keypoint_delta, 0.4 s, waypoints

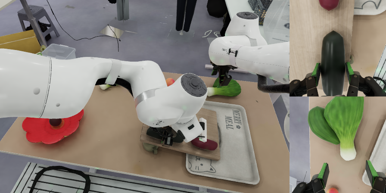R 347 644 662, 0 99 10, 11 10 -99, 70. L 80 656 375, -11 98 16, -19 14 -97, 50. Camera 744, 0 75 66, 100 0 0

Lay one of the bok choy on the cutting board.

R498564504498501501505499493 L495452506498501485502498512
